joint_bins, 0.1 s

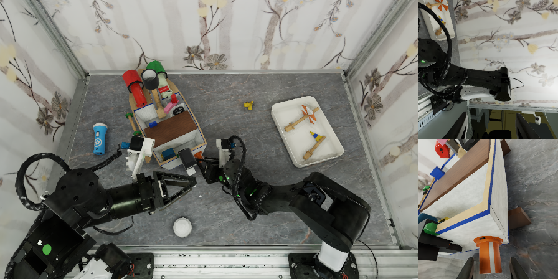R joints 50 109 43 48 3 42, 319 55 62, 64 67 -38, 37 -70 -61, 37. L joints -36 42 59 -26 36 -76, 142 79 377, 30 -94 -16, -11 -20 97, 54. Camera 2 36 858, 45 0 -89, 0 -100 0

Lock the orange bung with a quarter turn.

131 127 131 120 137 118 95 128 128 128 128 128 128 136
